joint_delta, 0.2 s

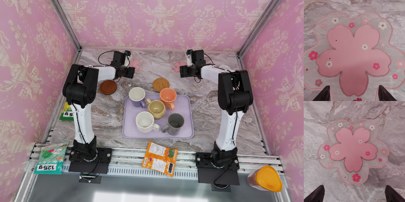R joints 14 119 79 -9 -1 -1, 514 -184 64, 62 15 -77, 23 -97 0, 79. L joints -13 119 74 -1 1 2, 511 180 48, 66 -18 -73, -27 -96 -1, 64. Camera -151 -1 841, 49 3 -87, 5 -100 0

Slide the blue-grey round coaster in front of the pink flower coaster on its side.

R462438457420490481501 L494559564482483482498
